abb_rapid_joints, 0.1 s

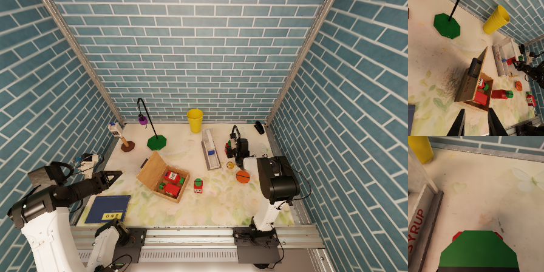R joints 6 107 49 23 -7 -4, 470 -237 56, 79 20 -58, 24 -97 -1, 46. L joints 36 45 61 -78 49 9, 186 284 270, 70 -42 -57, -1 -81 58, 27. Camera -58 -60 801, 64 -1 -77, -1 -100 1
T_ROB_R: MoveAbsJ [6.1,107.3,49.0,22.9,-6.5,-4.5], vmax, fine, tool0;
T_ROB_R: g_MoveTo 45.9;
T_ROB_L: MoveAbsJ [36.5,44.8,61.1,-78.1,49.1,8.9], vmax, fine, tool0;
T_ROB_L: g_MoveTo 26.5;

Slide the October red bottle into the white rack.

T_ROB_R: MoveAbsJ [6.4,102.5,51.5,15.0,-6.3,-4.3], vmax, fine, tool0;
T_ROB_R: g_MoveTo 34.6;
T_ROB_L: g_MoveTo 26.2;
